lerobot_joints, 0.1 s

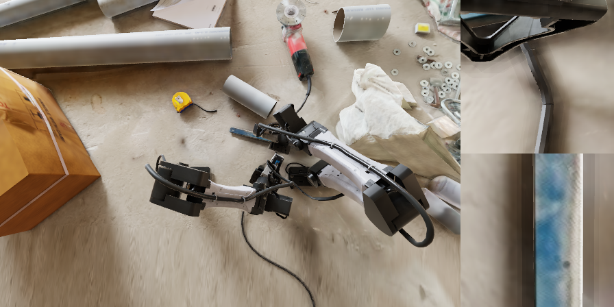R joints 37 65 24 -32 -15 -34, 132 -91 22, 6 39 -92, 96 -26 -5, 44. L joints -104 104 52 -29 -39 -73, 28 -81 24, 59 -28 -76, -45 -89 -2, 42. Camera -10 -12 849, 12 10 -99, 1 -100 -10
{"right_j1.pos": 37.3, "right_j2.pos": 65.3, "right_j3.pos": 24.3, "right_j4.pos": -32.5, "right_j5.pos": -15.5, "right_j6.pos": -34.4, "right_grip.pos": 48, "left_j1.pos": -103.8, "left_j2.pos": 103.9, "left_j3.pos": 52.1, "left_j4.pos": -29.2, "left_j5.pos": -39.1, "left_j6.pos": -73.3, "left_grip.pos": 45}

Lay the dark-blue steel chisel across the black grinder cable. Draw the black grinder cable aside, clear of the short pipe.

{"right_j1.pos": 35.7, "right_j2.pos": 60.5, "right_j3.pos": 32.9, "right_j4.pos": -44.2, "right_j5.pos": -14.5, "right_j6.pos": -35.6, "right_grip.pos": 49, "left_j1.pos": -104.6, "left_j2.pos": 99.3, "left_j3.pos": 55.1, "left_j4.pos": -37.3, "left_j5.pos": -38.2, "left_j6.pos": -74.4, "left_grip.pos": 45}
